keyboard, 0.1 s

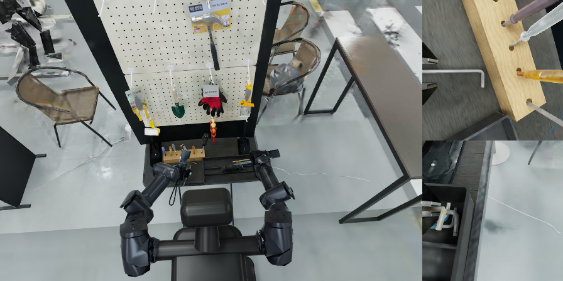R 223 1407 776, -5 91 41, 13 41 -90, 5. L -185 1409 691, 13 88 45, 96 0 -29, 23. Camera 1448, -2 84 55, 100 3 0

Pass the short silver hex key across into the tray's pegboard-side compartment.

R> z12 L> f3
